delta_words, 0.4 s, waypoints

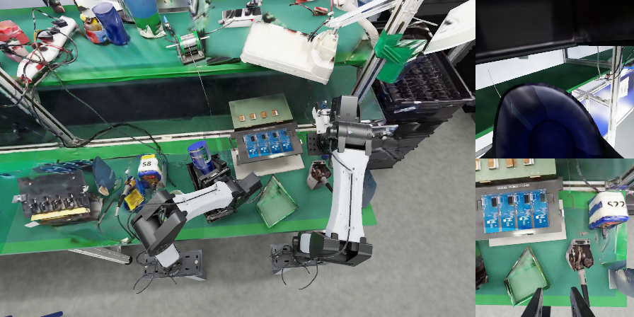R 226 675 404, -5 89 45, 100 1 9, 29. L -139 786 400, -62 8 78, -78 -15 -60, 65. Camera 980, -2 88 47, 100 2 0

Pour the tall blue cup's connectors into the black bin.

R right 0 open 1 L left 16 up 12 away 3 tipaway 1 ccw 2 tipright 9 close 17
